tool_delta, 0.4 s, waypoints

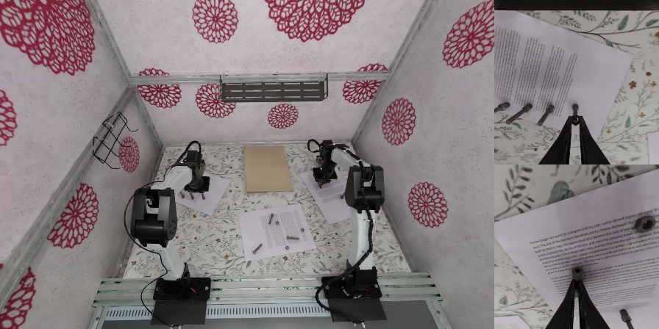R 355 863 582, 0 100 2, 100 0 1, 6. L -222 808 517, 2 96 28, 100 -1 -6, 12. Camera 880, -1 77 63, 100 1 0

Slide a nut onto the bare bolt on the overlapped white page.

R500500500500500500494 L497500501500499500488
